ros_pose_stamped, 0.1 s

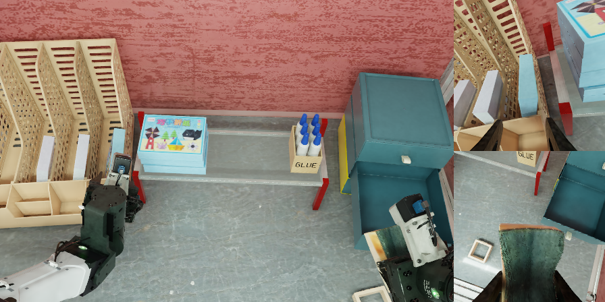R 227 -288 284, 54 18 -83, 32 -95 1, 48. L 451 217 143, 93 17 -34, 4 -94 -35, 48. Camera -22 -14 925, 58 -1 -82, 2 -100 2
right_pose: {position: {x: 0.2268, y: -0.2879, z: 0.2841}, orientation: {x: -0.943, y: -0.157, z: -0.292, w: 0.046}}
right_gripper: {position: 0.0475}
left_pose: {position: {x: 0.4512, y: 0.2167, z: 0.1427}, orientation: {x: -0.814, y: 0.081, z: -0.553, w: 0.159}}
left_gripper: {position: 0.0482}

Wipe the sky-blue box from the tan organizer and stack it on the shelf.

right_pose: {position: {x: 0.2220, y: -0.2880, z: 0.2829}, orientation: {x: -0.944, y: -0.153, z: -0.289, w: 0.049}}
right_gripper: {position: 0.0043}
left_pose: {position: {x: 0.4515, y: 0.2169, z: 0.1425}, orientation: {x: -0.814, y: 0.080, z: -0.553, w: 0.159}}
left_gripper: {position: 0.0484}
